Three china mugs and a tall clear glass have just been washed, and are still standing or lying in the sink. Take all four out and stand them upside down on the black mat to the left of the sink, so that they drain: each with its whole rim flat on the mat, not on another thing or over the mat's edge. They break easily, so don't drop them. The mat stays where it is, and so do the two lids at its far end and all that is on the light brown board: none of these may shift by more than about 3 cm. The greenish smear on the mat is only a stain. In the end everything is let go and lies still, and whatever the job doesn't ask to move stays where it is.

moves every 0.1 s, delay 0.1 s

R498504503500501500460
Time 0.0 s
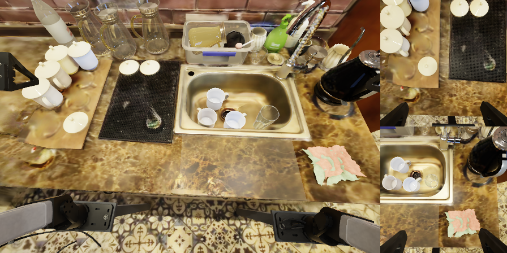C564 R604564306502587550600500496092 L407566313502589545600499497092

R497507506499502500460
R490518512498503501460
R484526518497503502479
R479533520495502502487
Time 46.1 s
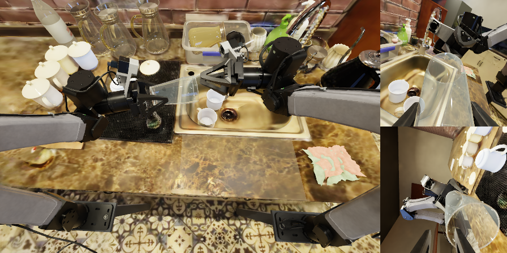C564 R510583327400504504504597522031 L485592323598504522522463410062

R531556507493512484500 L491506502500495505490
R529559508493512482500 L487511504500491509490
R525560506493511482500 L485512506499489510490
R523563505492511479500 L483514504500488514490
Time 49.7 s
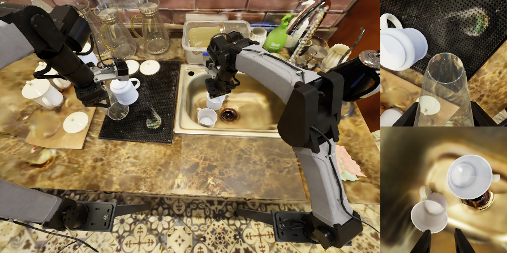C564 R527639354488598514594507534031 L434604327503600509544507411062

R515543469485500490500 L494517486489501502490
R516544468484500490500 L494516485489501502490
R516544469484500490500 L494516484489501502490
R514541471485500490500 L494516484489501502490
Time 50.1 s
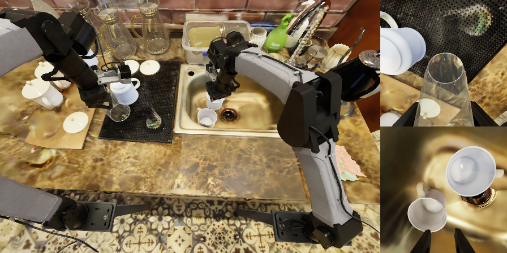C564 R528641352489599512594506534031 L434607328502600508544506410062

R514540472486500491500 L494514483489501502490
R514538472486500491500 L494511483489501502490
R514536473486500491500 L494508482490501502490
R513535474487500491500 L494507482490501502490
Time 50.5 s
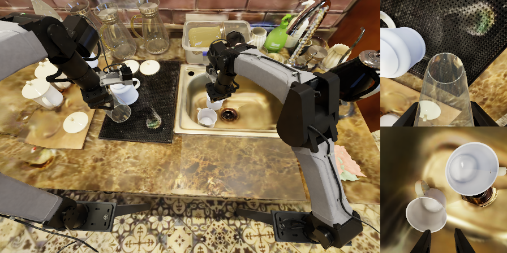C564 R528643352490599510594506534032 L434609329502600507544506410062

R513535474487500491500 L494507481489501501490
R513535474487500491500 L494507481489501501490
R512532475487500492500 L495506483490501501490
R511522479490500494500 L495504483491500501490
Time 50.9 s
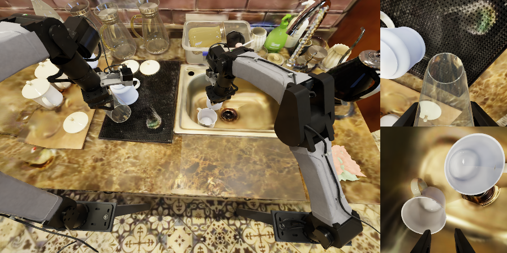C564 R529648350493600506594504534032 L434610329501600506543505410062

R507508486494500496500 L496502484493500501490
R504498494 L498500487494500501490
R500495499 L499500491496500500490
R499495501 L499500494
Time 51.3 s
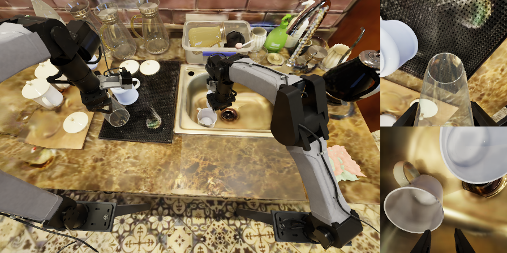C564 R532653345498600498594502534032 L433611326500600500543500410062

R498495503 L500500498
R498495503
R498495503
R498495503
R498495503
R498495503
R498495503
R498495503
R499495503
R499496503
R494501510504498503500 L501505505503500501490
R490506517508497504500 L501511510506499502490
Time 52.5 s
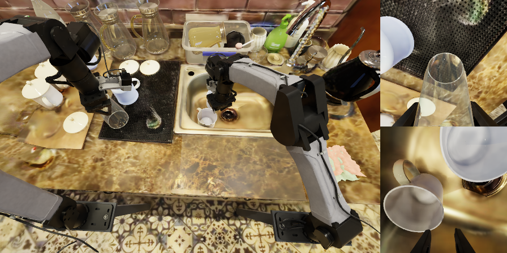C564 R531653344499600498594502534032 L432612324500600498543498410062

R489517517507497504500 L501515508506499502490
R490526515506497504500 L501513509506500502490
R493533510504498503500 L500508508506499502490
R495538505502498501500 L500505508506499502490
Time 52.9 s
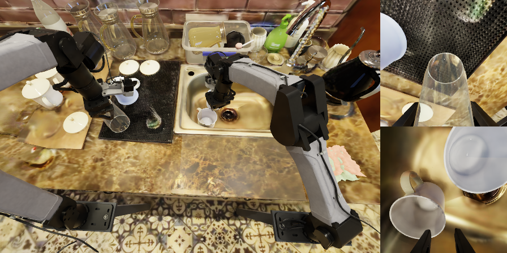C564 R529652349495600505593503536032 L432617323499600497543498410062

R498543500 L501503508506500502490
R500541497 L501502507505500502490
R502537493496498499500 L500502507505500502490
R504532490495498498500 L500502507505500502490
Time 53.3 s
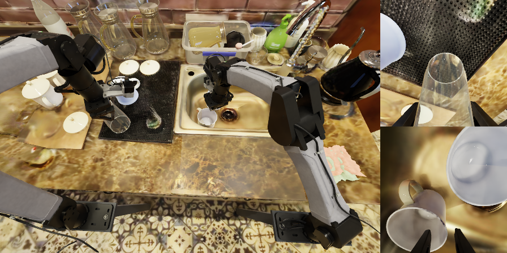C564 R528657350494600506593503536032 L432618323500600498543498410062

R505530488495498498500 L500503507504500502490
R507531486494498497500 L500503507504500502490
R507531485493499497500 L500503506504500502490
R506529487494499497500 L500503506504499502490
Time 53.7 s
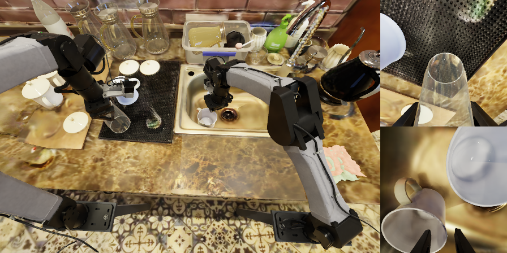C564 R529658349495600504593503536032 L432618323500600498543498410062

R506529487494499497500 L500503506504499502490
R506528487494499498500 L500503506503499502490
R506527488494499498500 L500503505502499502490
R506527488494499498500 L500503505
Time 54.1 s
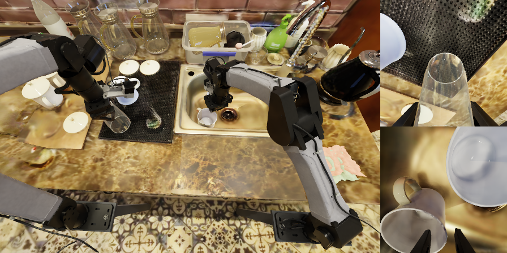C564 R529658348495600504593503536032 L432618323499600499543499410062

R506527488494499498500 L500503505
R506527488494499498500 L500503505
R505524489495499498500 L500503505
R503516493497499499500 L500503505
